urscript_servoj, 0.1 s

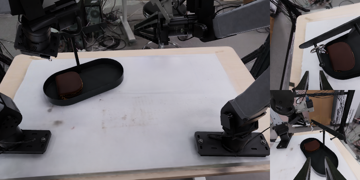R joints 24 76 38 20 -61 -15, 249 -42 229, 8 99 -15, 100 -8 -3, 26. L joints -48 65 57 -77 -39 -50, 195 247 182, 51 37 -78, 14 -93 -35, 20. Camera -326 -36 550, 71 0 -71, 1 -100 1
servoj([0.4117, 1.3276, 0.6666, 0.3460, -1.0643, -0.2541]) # right
rq_move(183) # right
servoj([-0.8458, 1.1351, 0.9875, -1.3440, -0.6760, -0.8640]) # left
rq_move(198) # left

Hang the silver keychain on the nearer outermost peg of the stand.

servoj([0.4361, 1.2989, 0.6380, 0.3341, -1.0811, -0.2778]) # right
rq_move(186) # right
servoj([-0.6967, 1.1932, 1.1106, -1.4065, -0.4890, -0.5753]) # left
rq_move(199) # left
